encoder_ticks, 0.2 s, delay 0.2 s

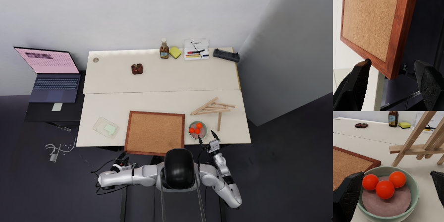R joints 42 -45 -6 -38 36 -12 9, 213 -185 129, 93 36 -12, 36 -93 5, 81. L joints 28 94 -53 16 21 -39 63, 105 319 30, 76 -35 -55, -62 -13 -77, 51. Camera 30 41 1096, 33 1 -94, -2 -100 -2
2530,1532,1975,1613,2453,1908,2148,81,2370,3118,1443,2234,2284,1599,2760,51

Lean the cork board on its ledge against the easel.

2543,1602,2026,1559,2409,1921,2049,81,2354,2919,1439,2171,2596,1855,2894,55
